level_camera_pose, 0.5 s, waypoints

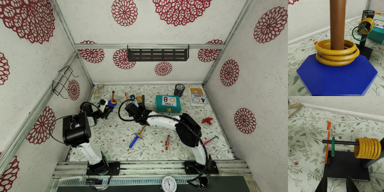R -77 735 509, -23 52 82, 96 -1 28, 26. L -251 768 523, 68 24 69, 71 1 -70, 19. Camera 885, 0 77 64, 100 0 0
R481684377477552582596499528026 L437692381568524569571501430019

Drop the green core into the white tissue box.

R474689389479547586597500524025 L437692381568524569571501430000
